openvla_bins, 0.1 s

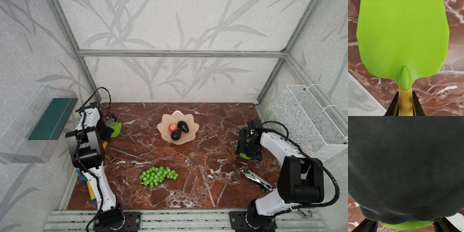R 380 212 905, 3 55 83, 93 28 -22, 74. L -376 135 951, -1 65 76, 94 26 -20, 18. Camera 893, 1 -64 -77

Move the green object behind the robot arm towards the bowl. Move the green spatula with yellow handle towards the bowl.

120 130 128 128 120 119 92 136 134 127 127 123 121 0
